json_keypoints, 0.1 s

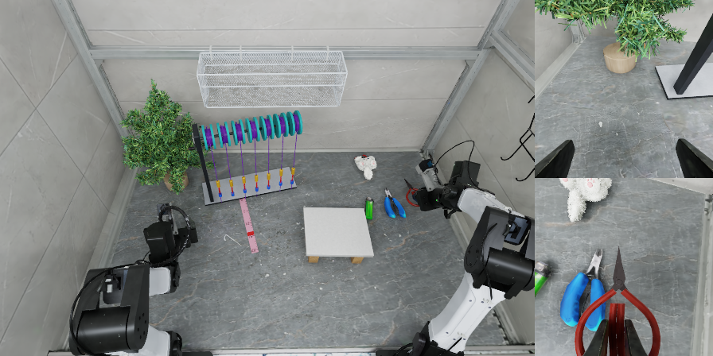R 463 -425 86, 61 13 -78, 25 -97 3, 14. L 370 348 85, 89 15 -43, 16 -99 -1, 94. Camera -120 71 895, 64 -1 -77, -1 -100 0
{"right": {"points": [389.9, -441.3, 179.2, 459.2, -408.7, 85.3, 467.7, -441.6, 86.3]}, "left": {"points": [262.9, 330.3, 136.5, 378.9, 291.7, 84.4, 360.6, 404.7, 85.5]}}

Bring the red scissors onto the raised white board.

{"right": {"points": [410.2, -418.0, 191.9, 472.4, -378.2, 96.8, 480.6, -396.4, 96.6]}, "left": {"points": [262.9, 330.4, 136.5, 379.0, 291.7, 84.5, 360.7, 404.7, 85.6]}}
